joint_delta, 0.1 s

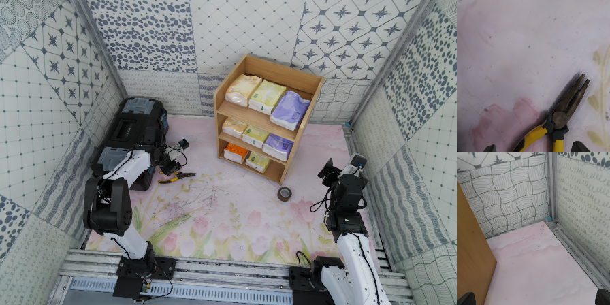R joints -1 45 32 0 17 10, 317 -360 256, 92 -33 -23, -36 -93 -9, 91. L joints 0 95 65 -33 14 48, 394 263 94, 42 -25 -87, -74 -65 -17, 57. Camera -138 0 959, 57 4 -82, 7 -100 0

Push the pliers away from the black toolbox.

L501612670251487740495
